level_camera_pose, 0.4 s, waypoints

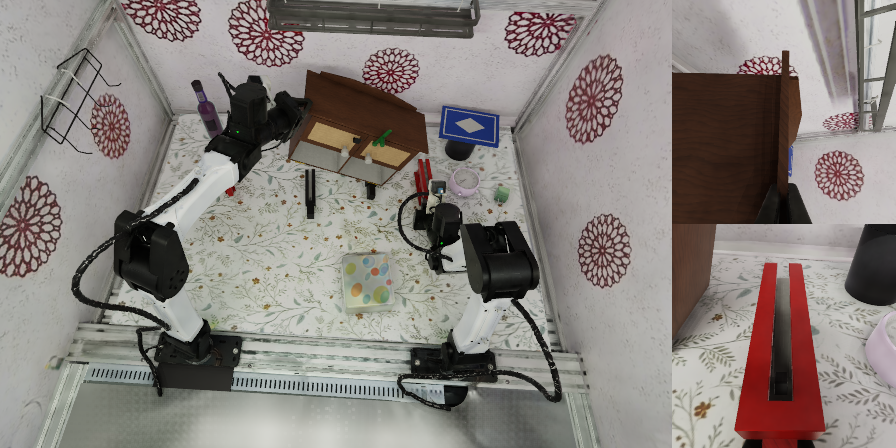R 268 892 538, -3 40 92, 100 -1 3, 14. L -60 623 632, 60 25 76, 40 -91 -1, 6. Camera 935, 1 89 46, 100 -1 0
R567723385497540592600499503014 L485656408560525576540409499006

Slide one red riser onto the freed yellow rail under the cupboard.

R567717383497542591600499503000 L485656408560526576540409499000
